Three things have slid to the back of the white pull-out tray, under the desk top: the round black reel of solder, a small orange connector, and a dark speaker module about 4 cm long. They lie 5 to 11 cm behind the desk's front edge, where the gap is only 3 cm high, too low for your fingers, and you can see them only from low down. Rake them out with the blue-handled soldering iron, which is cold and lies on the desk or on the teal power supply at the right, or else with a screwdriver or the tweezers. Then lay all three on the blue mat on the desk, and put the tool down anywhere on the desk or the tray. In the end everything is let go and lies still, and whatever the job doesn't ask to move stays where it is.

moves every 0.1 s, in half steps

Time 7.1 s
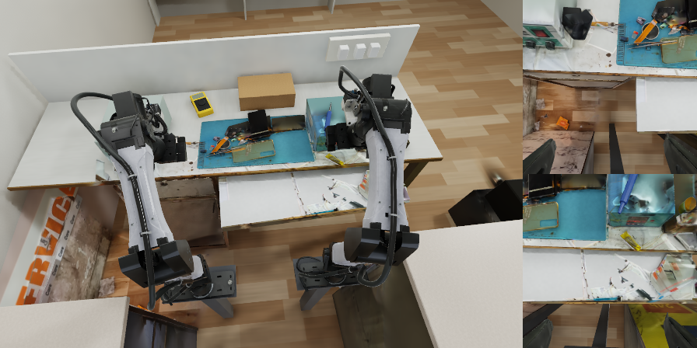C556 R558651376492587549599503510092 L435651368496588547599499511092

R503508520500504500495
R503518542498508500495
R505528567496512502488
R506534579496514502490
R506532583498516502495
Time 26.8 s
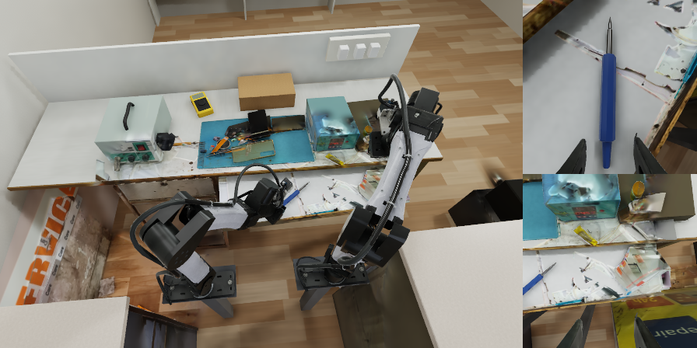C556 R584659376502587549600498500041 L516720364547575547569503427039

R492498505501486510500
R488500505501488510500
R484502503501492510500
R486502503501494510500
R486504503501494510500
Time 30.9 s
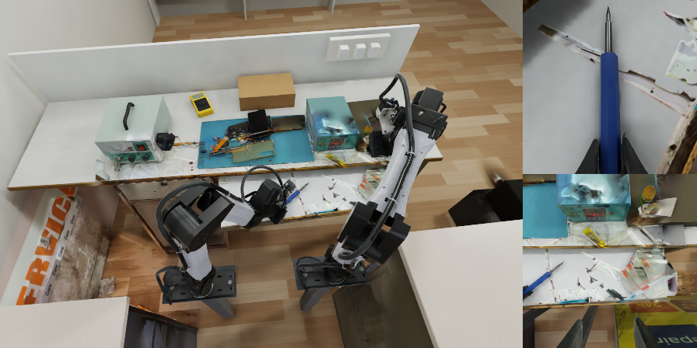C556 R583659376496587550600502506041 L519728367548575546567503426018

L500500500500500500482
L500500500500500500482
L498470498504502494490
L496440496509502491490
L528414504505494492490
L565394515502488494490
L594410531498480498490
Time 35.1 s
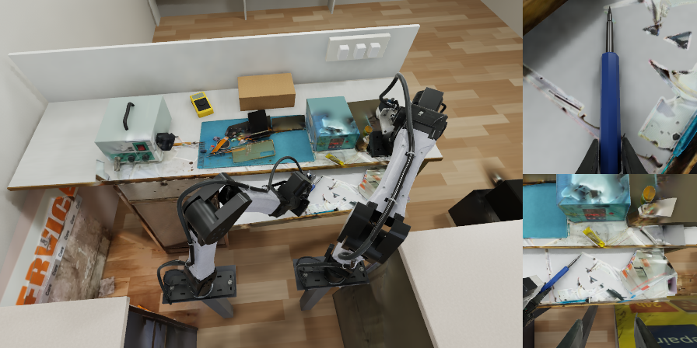C556 R583659376496586550600502506041 L535725371539580545575500434018

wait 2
L489498517502494498490
L476496532502490496490
L458498549502484496490
L442498560502478498490
L440500558500478498490
L442500550500480498490
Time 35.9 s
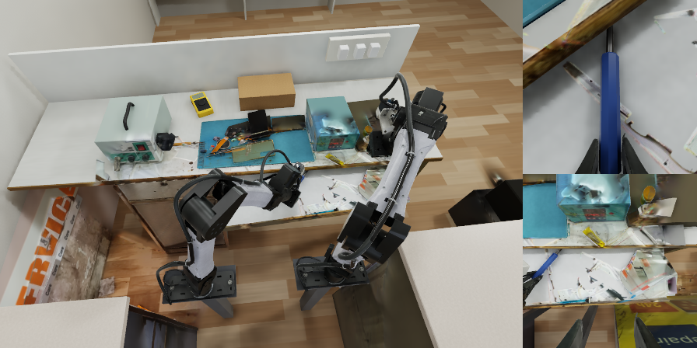C556 R583659376496586550600502506041 L526724381535579550582500443018

L464494550502484498490
L487490547502490498490
L503486542502494498490
L515488543
L517500537
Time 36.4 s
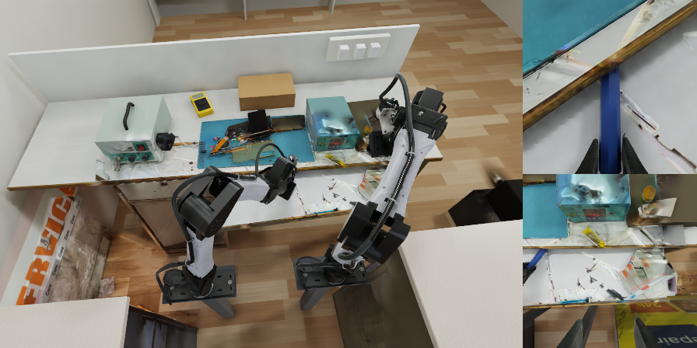C556 R583659376496586550600502506041 L523722387532579552585500448018

L521500540
L519500535
L516500531
L516504531500498500490
L516508531498498502490
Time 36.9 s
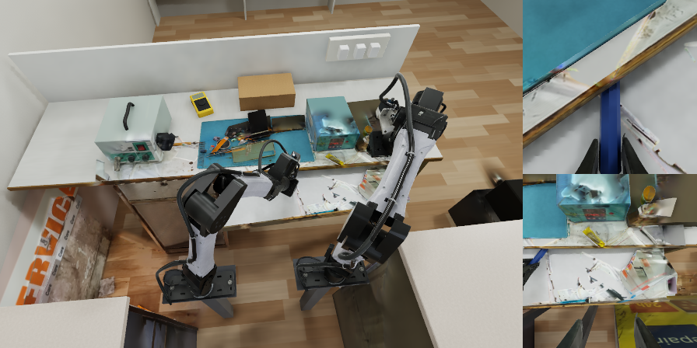C556 R583659376496586550600502506041 L525723390531580552585500448018

L518510533
L514512529
L508512523
L505512518
L505512516
L505512516
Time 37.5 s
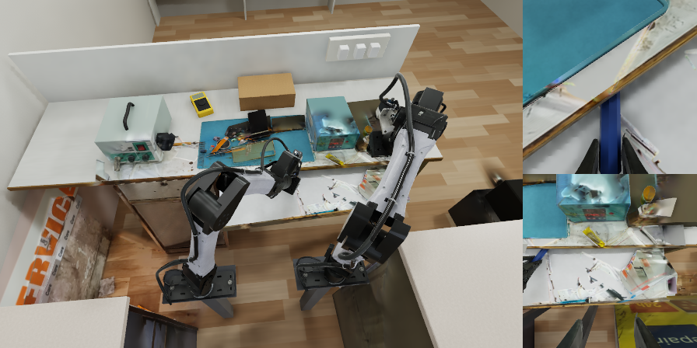C556 R583659376496586550600502506041 L527723392531580552585500448018

L505512516
L501510512
L500510506
L498508502
L500504502
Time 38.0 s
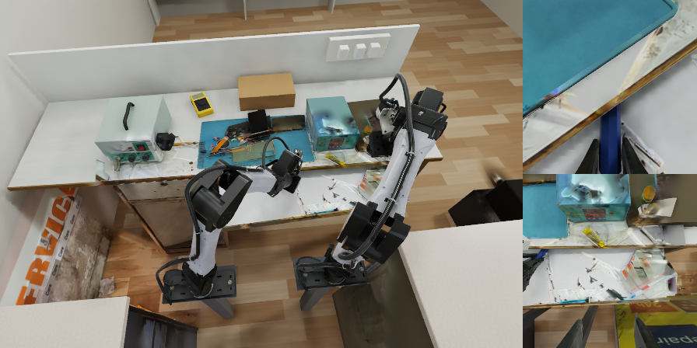C556 R583659376496586550600502506041 L527724393531580552586500448018

hold
hold
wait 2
L502504498498502500490
L504508496498506500490
L511512491498514500490
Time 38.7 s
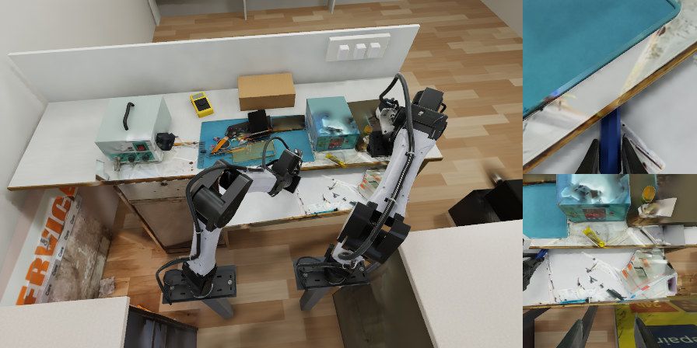C556 R583659376496586550600502506041 L527725394531580552586501448018

L519512485498520500490
L530510476500530500490
L539510465498540500490
L547510453498542500490
L554510444498542500490
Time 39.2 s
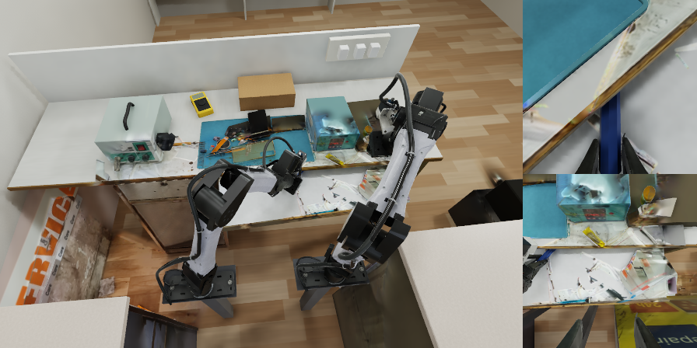C556 R583659376496586550600502506041 L531725392537580548578501438018

L561512434496540500490
L565512429496538500490
L561514426496534500490
L559512426496532500490
L555512428496530500490
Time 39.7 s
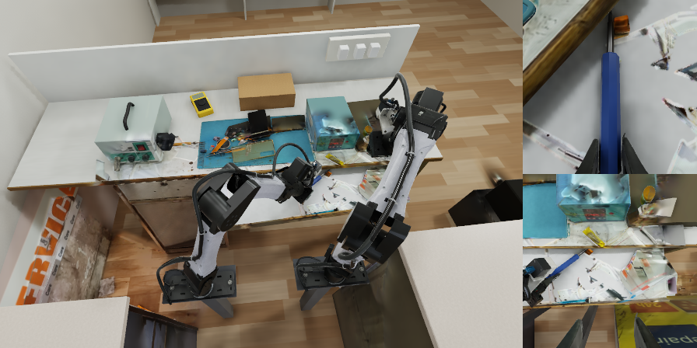C556 R583659376496586550600502506041 L542726382545580540566501425018

L549512429496528500490
L540512441496522500490
L532512448496520500490
L511496459498514498490
L495478464500512496490
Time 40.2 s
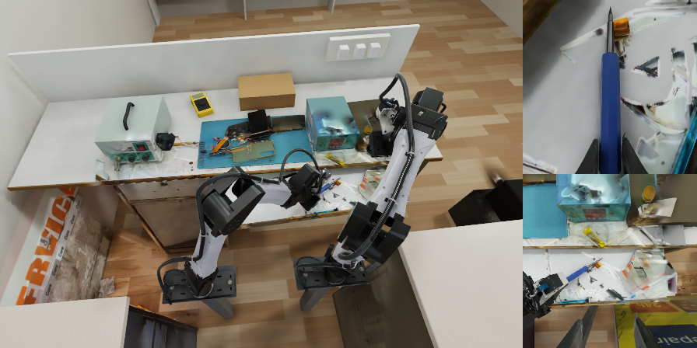C556 R583659376496586550600502506041 L547726375548580537559501420018

L463472461502498494490
L437462457502488494490
L450462468502488494490
L447464478502478494490
L431474479502468494490
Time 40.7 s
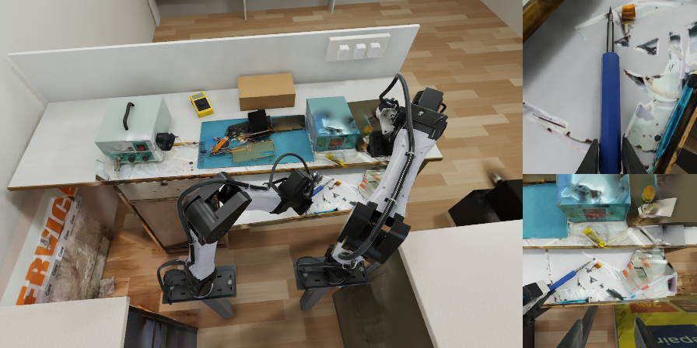C556 R583659376496586550600502506041 L538722370546579540565500424018

L435484477500472496490
L431482481502468496490
L427480483502464496490
L431482483502468498490
L437484487502470498490
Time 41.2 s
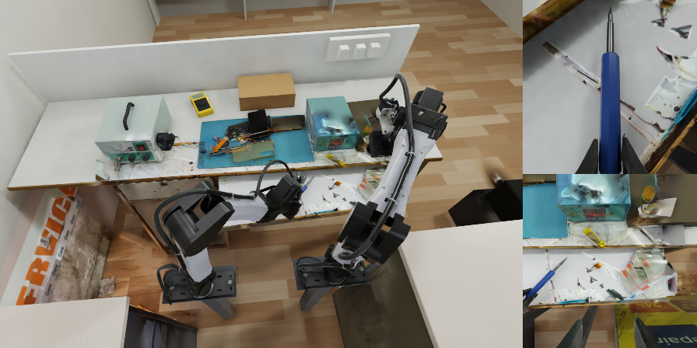C556 R583659376496586550600502506041 L526720367538578550579500438018

L439494486502472498490
L439500484500474500490
L445500484500478500490
L457496489502484500490
L467504490502488500490
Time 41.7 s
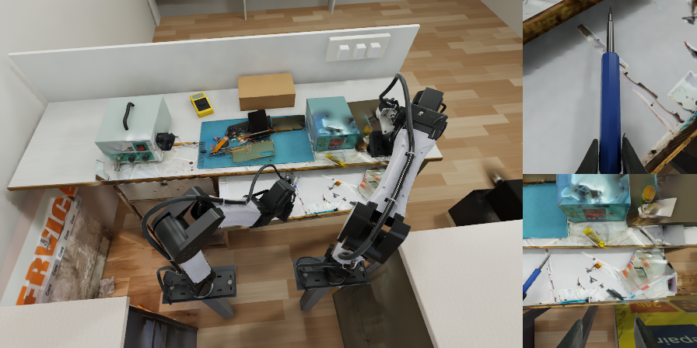C556 R583659376496586550600502506041 L519720366531578555586500450018

L477510488500494500490
L481516489
L485518489
L483524489
L483526487
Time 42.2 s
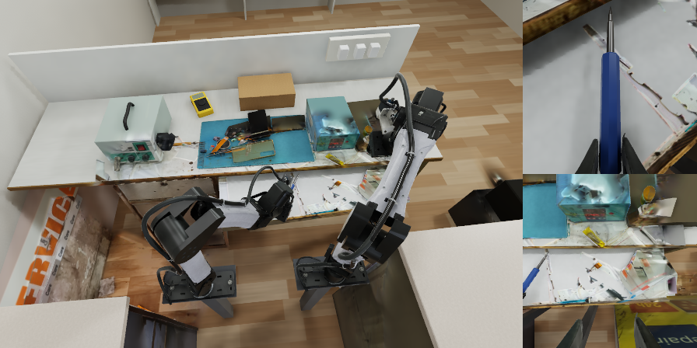C556 R583659376496586550600502506041 L518721367532576557587499451018

L481526485496498506490
L483522485496498506490
L483518485
L485518485
L485518485
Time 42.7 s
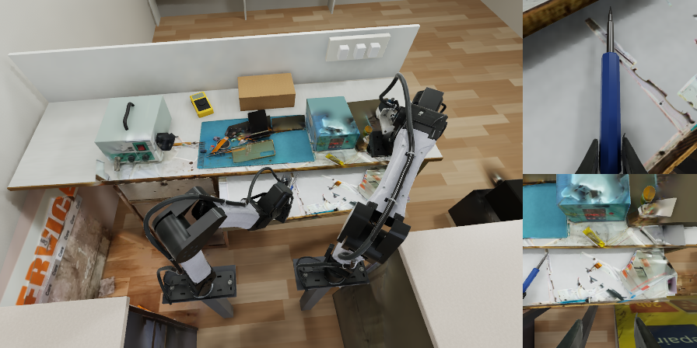C556 R583659376496586550600502506041 L517723366531577556588500452018

L489514487
L495508492
L498502496
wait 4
L483498513500494500490
L468500526500488500490
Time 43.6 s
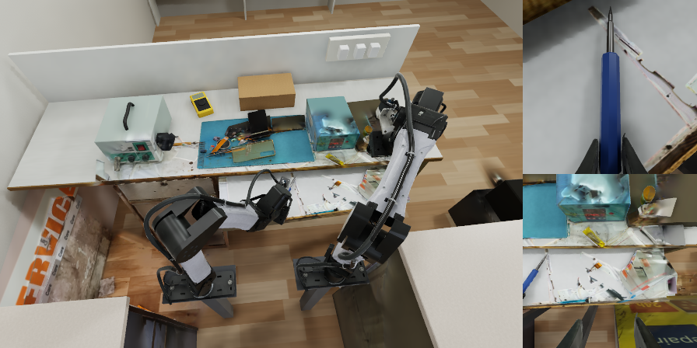C556 R583659376496586550600502506041 L515724366529578556589501454018

L447500540500480500490
L434498549500476500490
L430498549500474500490
L432496547500476500490
L437496540500478500490
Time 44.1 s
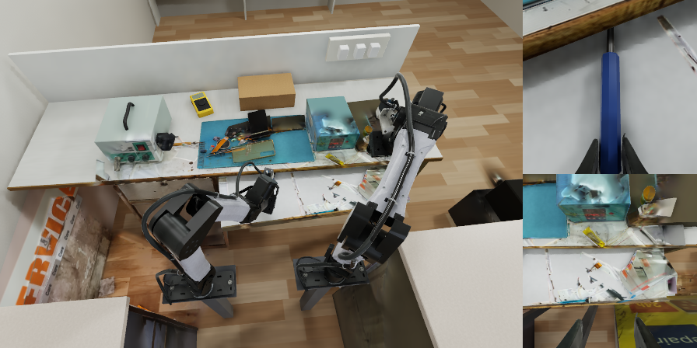C556 R583659376496586550600502506041 L502724375518578560595501470018

L439496536500478500490
L461492541502482498490
L476486550502486498490
L500486556500492498490
L516484557
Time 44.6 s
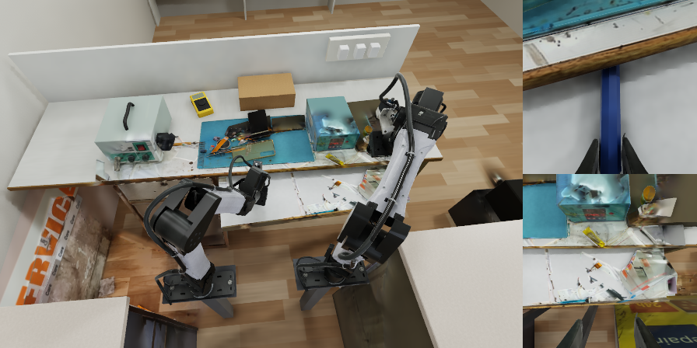C556 R583659376496586550600502506041 L495724383511579561598501480018

L521484544
L519488535
L518490533
L519488535500500498490
L518488533
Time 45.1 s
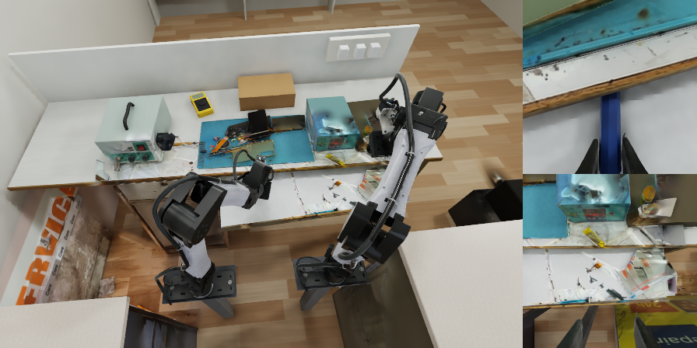C556 R583659376496586550600502506041 L497724388511579560598502480018

L514488529
L514492525498498498490
L512496525
L516498529498500498490
L512496525
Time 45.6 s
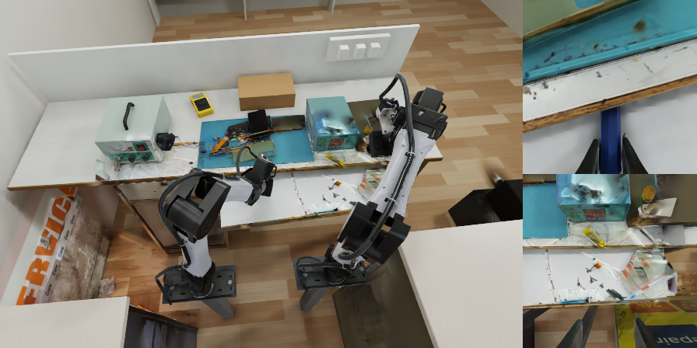C556 R583659376496586550600502506041 L499725390510580559598502481018

L509494519
L507494515
L507494513
L507494513
L507494513
L505494510
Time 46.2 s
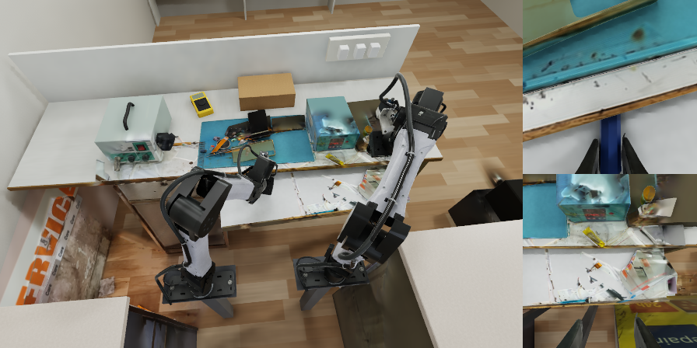C556 R583659376496586550600502506041 L499725392510580559598502481018

L503496508
L504498504
L504498502
hold
hold
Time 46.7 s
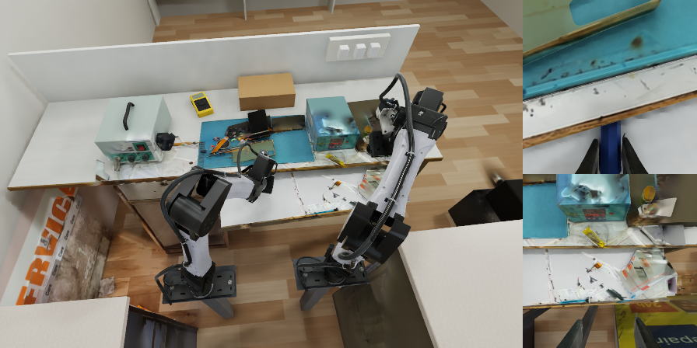C556 R583659376496586550600502506041 L500724392511580559598501481018

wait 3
L502504498
L506508498500504500490
L512510495500512500490
L521510493500520500490
L531510488500530502490
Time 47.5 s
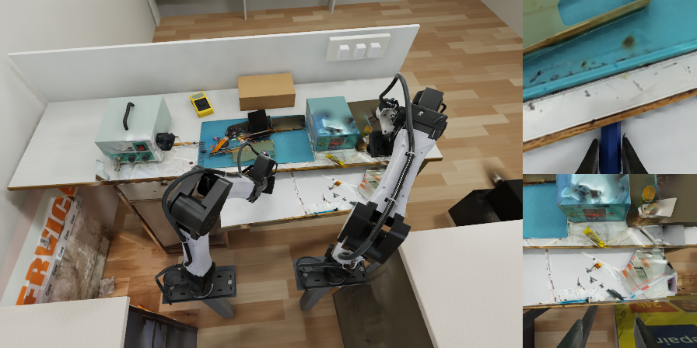C556 R583659376496586550600502506041 L501725392514580559597501477018

L535510483500536502490
L542510477500544502490
L546510473498548502490
L546512467498550502490
L547512465500550502490
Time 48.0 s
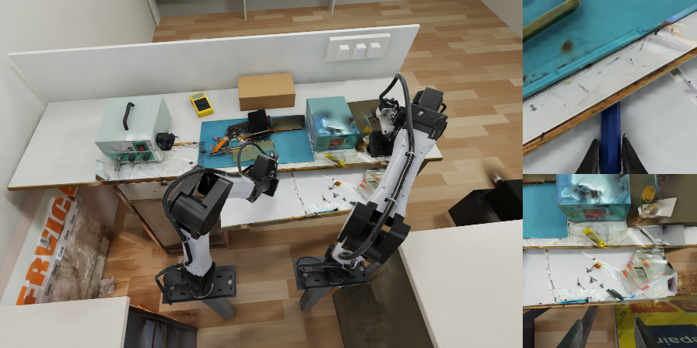C556 R583659376496586550600502506041 L507725391526580554589501455018

L551512460500550500490
L553512454498548500490
L558514446498544500490
L560512444498540500490
L560514440498536500490
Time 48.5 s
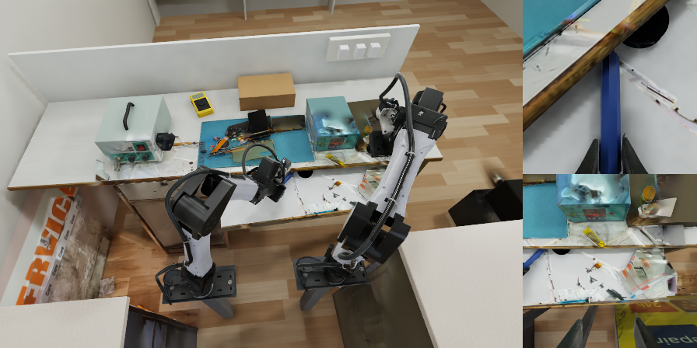C556 R583659376496586550600502506041 L517725384539580546576500435018

L558514440498532500490
L552514442498528500490
L548514443498524500490
L538512451500520500490
L529514456498516502490
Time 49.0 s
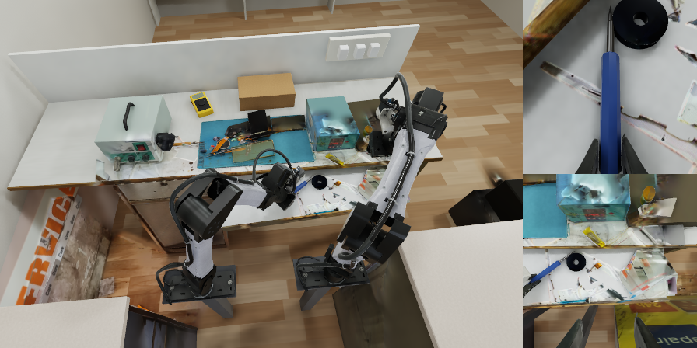C556 R583659376496586550600502506041 L527726376546580540566500424018

L509498465500512500490
L490484467500508498490
L458474467502500496490
L436462467504494494490
L448466476504496494490
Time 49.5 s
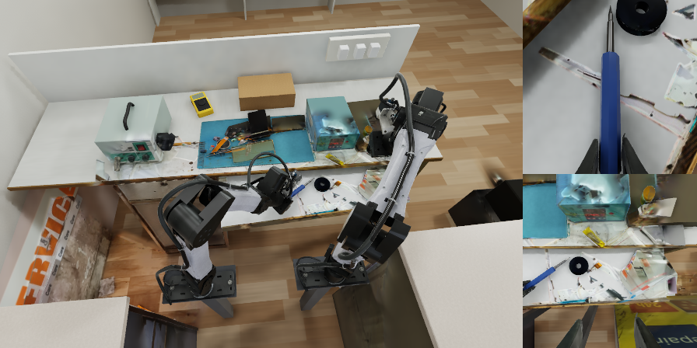C556 R583659376496586550600502506041 L522723372546579540566500425018

L439476482502490496490
L429490477500488498490
L428494475500488500490
L427490477502486498490
L425490479502484498490
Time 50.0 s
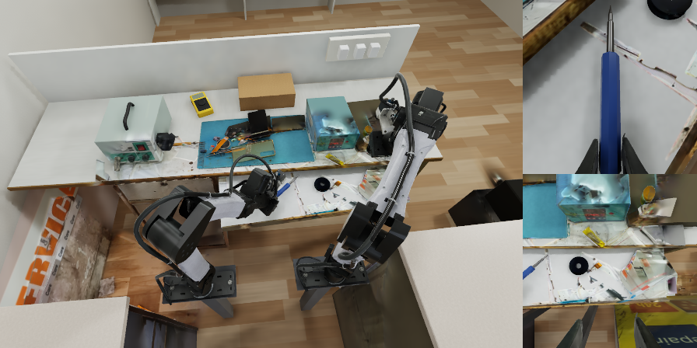C556 R583659376496586550600502506041 L509721370543578545573500431018

L427494479500484498490
L435498479500486498490
L445502480500490500490
L451504478500492500490
L461504479500494500490
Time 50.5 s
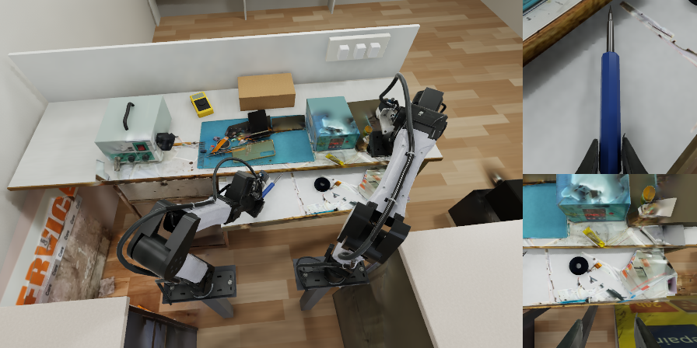C556 R583659376496586550600502506041 L497720369537578550580500440018

L469504480
L481510483500500498490
L489516483
L495520484
L497522486
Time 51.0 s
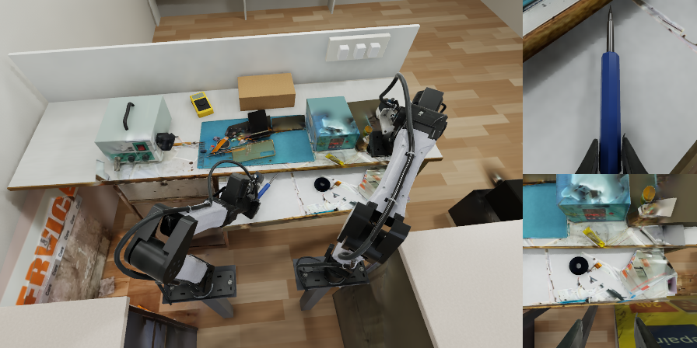C556 R583659376496586550600502506041 L494721369537577552581500442018

L495528484
L495528482
L495522482
L497516484
L497512484
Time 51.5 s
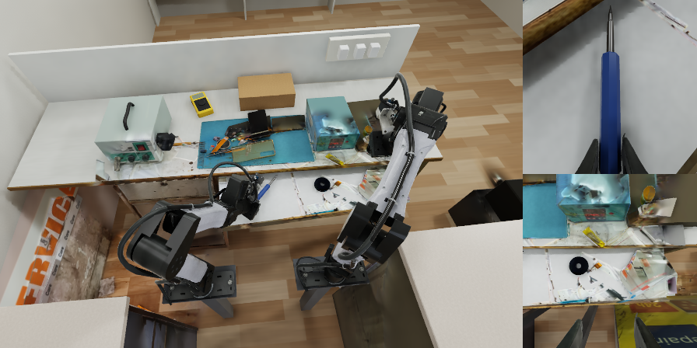C556 R583659376496586550600502506041 L494723369537577551581500441018

L497514484
L497514484
L497510488
L500504494
hold
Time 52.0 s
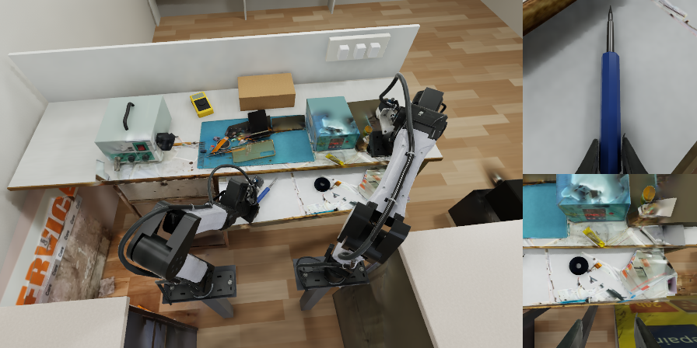C556 R583659376496586550600502506041 L493724367537578550580500440018

hold
hold
hold
L479498509500490500490
L459500519500482502490
L436498529500474502490
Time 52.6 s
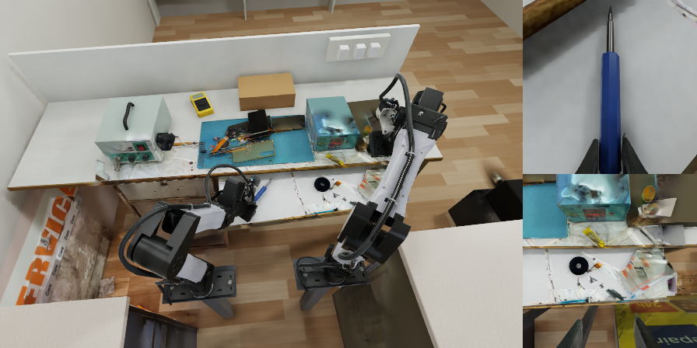C556 R583659376496586550600502506041 L490725368535578552583499445018

L423498535500470500490
L444498524500478500490
L447498518500478502490
L443498518500478502490
L436496527500474500490
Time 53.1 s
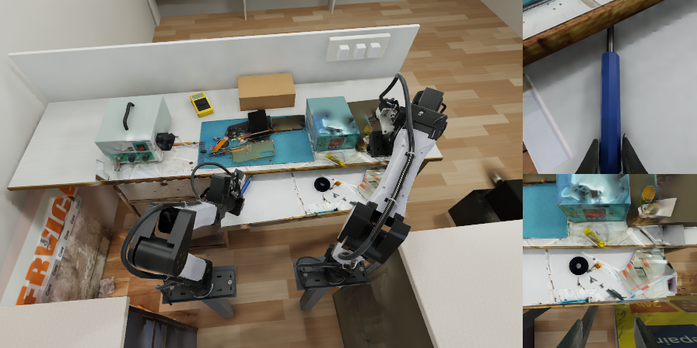C556 R583659376496586550600502506041 L477725374525578557592499460018

L441492534502476500490
L467490544500484502490
L486488553500492502490
L498482554
L499482546
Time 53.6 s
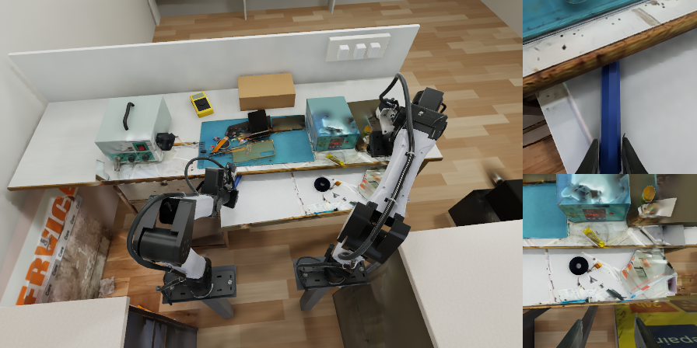C556 R583659376496586550600502506041 L472724380521579558594499467018

L499488540500496502490
L499488538
L499488536498496502490
L498488530
L498492530498496504490
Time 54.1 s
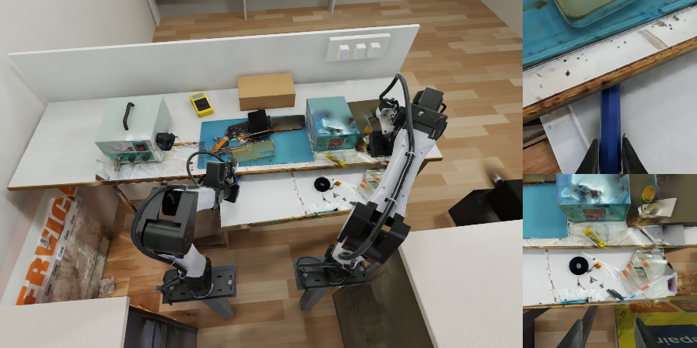C556 R583659376496586550600502506041 L472724385521580556594499467018

L498496528
L498498530498496504490
L498496526
L496492522
L495494516
